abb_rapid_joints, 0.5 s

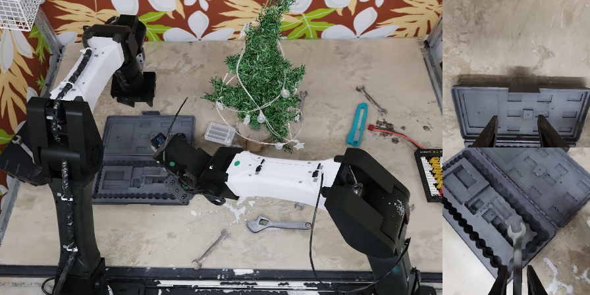R joints 63 115 85 -25 12 13, 256 135 79, 41 40 -82, 72 -70 2, 21. L joints -7 128 117 -71 -2 -8, 463 248 89, 12 1 -99, -1 -100 -1, 40. Camera -119 1 853, 50 5 -86, 2 -100 -4
T_ROB_R: MoveAbsJ [63.3,115.4,84.6,-25.1,11.6,13.4], vmax, fine, tool0;
T_ROB_R: g_MoveTo 20.7;
T_ROB_L: MoveAbsJ [-6.7,128.4,117.0,-71.3,-1.6,-8.3], vmax, fine, tool0;
T_ROB_L: g_MoveTo 40.1;

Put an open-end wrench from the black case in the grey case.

T_ROB_R: MoveAbsJ [66.9,135.2,112.4,-29.6,20.3,23.7], vmax, fine, tool0;
T_ROB_R: g_MoveTo 0.0;
T_ROB_L: MoveAbsJ [12.2,101.1,79.4,-34.3,-5.0,-9.2], vmax, fine, tool0;
T_ROB_L: g_MoveTo 39.9;
